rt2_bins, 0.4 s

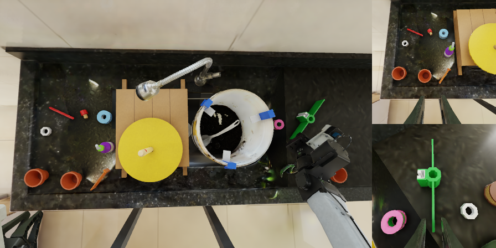R 461 -483 63, 54 -45 -71, -64 -77 1, 24. L 289 308 260, 57 0 -82, -1 -100 0, 25. Camera 459 -10 692, 8 -7 -99, -1 -100 6

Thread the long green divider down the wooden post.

0 135 123 120 128 126 130 189 128 128 128 128 128 128 187
